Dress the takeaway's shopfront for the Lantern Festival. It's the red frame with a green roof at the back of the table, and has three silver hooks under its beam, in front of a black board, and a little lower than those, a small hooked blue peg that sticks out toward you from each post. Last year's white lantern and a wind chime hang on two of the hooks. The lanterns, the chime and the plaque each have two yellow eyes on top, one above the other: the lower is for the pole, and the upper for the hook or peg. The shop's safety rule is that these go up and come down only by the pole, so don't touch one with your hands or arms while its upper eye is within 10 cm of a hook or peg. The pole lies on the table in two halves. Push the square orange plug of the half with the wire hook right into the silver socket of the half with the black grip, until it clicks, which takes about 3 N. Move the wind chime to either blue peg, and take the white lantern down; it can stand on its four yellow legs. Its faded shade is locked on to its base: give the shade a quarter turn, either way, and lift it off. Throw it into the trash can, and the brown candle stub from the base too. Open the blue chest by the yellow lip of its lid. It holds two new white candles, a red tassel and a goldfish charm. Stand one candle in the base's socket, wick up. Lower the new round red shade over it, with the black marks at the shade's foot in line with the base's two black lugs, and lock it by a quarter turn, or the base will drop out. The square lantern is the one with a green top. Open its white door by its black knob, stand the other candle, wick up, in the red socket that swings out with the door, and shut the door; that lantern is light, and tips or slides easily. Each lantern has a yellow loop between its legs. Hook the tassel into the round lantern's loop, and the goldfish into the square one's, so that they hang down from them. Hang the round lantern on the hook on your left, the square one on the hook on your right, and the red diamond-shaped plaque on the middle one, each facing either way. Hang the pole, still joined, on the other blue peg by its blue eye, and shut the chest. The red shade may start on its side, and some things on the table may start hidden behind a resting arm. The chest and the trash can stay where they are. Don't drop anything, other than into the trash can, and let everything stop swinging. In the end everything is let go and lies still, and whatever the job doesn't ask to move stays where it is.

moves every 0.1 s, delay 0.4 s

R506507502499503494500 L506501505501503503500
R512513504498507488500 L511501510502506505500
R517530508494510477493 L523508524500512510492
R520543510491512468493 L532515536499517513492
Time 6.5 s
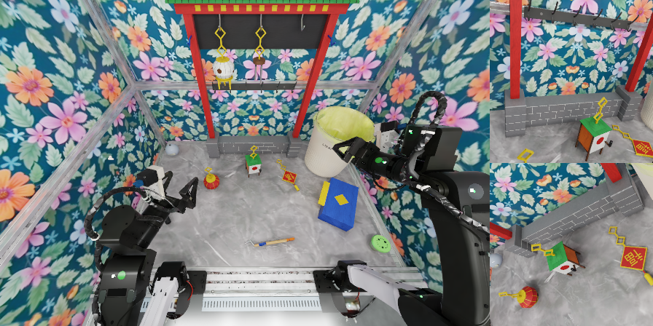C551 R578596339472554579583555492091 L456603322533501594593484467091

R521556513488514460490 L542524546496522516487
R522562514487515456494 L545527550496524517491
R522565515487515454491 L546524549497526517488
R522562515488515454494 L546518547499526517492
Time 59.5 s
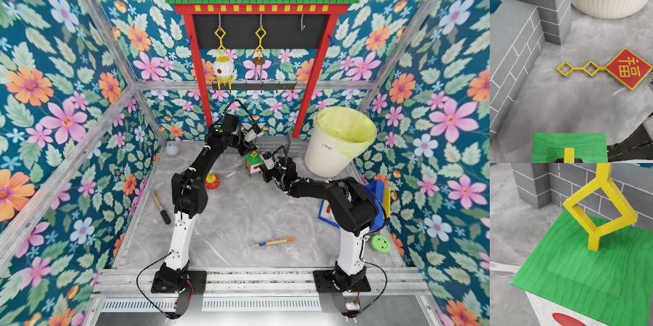C551 R520674386437536569573497568000 L514650394574561529535502406005

R504486489502497502500 L498501498
R501489492502497502500 L497502498
R501492493501497502500 L497502498
R501492493501497502500 L497502498
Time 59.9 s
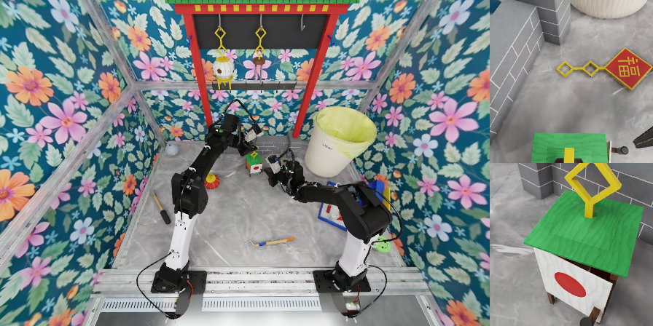C551 R526673380438537569573497568000 L514650394574561529535502406005

R501491493501498502500 L497502498
R500491495 L497502498
R499491497 L497501498
R499495499 L497502498
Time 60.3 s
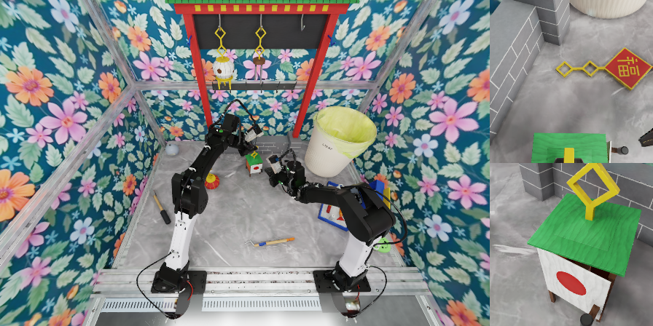C551 R527672379437537569573497568000 L514649394574561529535502406005

L497502498
L497502498
L497502498
L497502498
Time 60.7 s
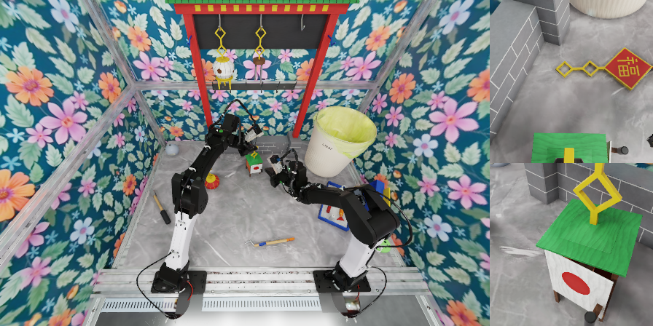C551 R527670378436535568572498569000 L514649394574561529535502406005

L497502498
R493501506501502501500 L497502498
R487502512502505502500 L497502499
R478507517501506502500 L497501498
R471513521500505502500 L497501498
R476514519499502501500 L497502498
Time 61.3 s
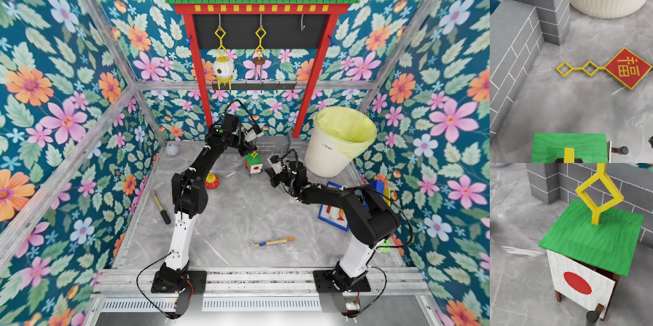C551 R527670377435535568572498570000 L514649394574561529535502406005

R487512517499500500500 L497502498
R494507515500498500500 L497502498
R494505515500496500500 L497502498
R496506516499497499500 L497502498
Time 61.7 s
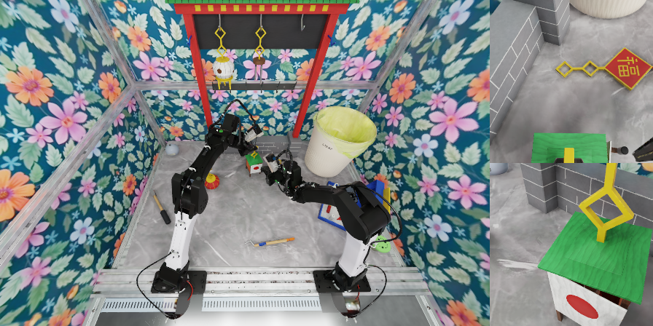C551 R521671381437533570574498568000 L514649394574561529535502406005

R498507516499497499500 L497501498
R498510511498498498500 L497502498
R497511509 L498501498
R497511508 L498502498
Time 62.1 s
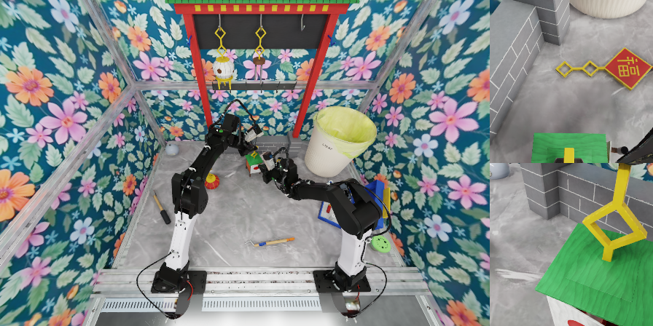C551 R519670385435531569573498569000 L514649394574561529535502406005

R497510508 L498502498
R496510504 L498501498
R495510500500500498500 L498501498
R500509497 L498501497
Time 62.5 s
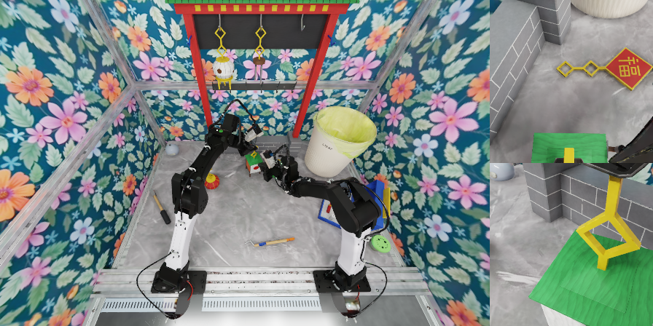C551 R519670386433531567570499571000 L514650394573562529535502406005

R507509496 L499501497
R512507490 L499501497
R513504485 L499501497
R515496486 L498501497
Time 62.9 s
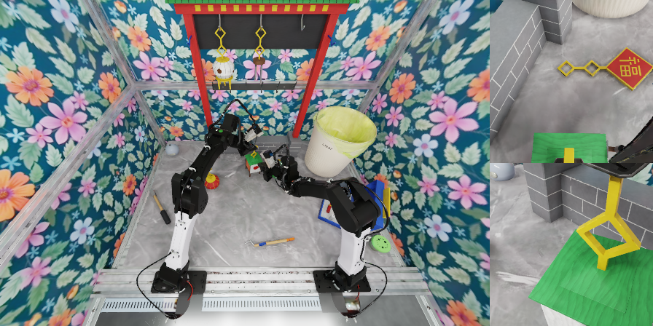C551 R519670386432531567570499571000 L514650394573562529536502407005

R513486489 L498502498
R511487492 L498502498
R508489492 L498501498
R507491492 L498501498
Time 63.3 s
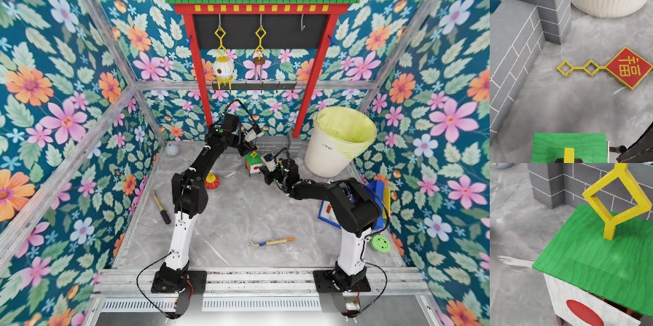C551 R521674383433534566570499571000 L514650394573562529535502406005

R507491492 L498501498
R508490492501500500500 L498502498
R507490492 L498501498
R505492493 L498502498
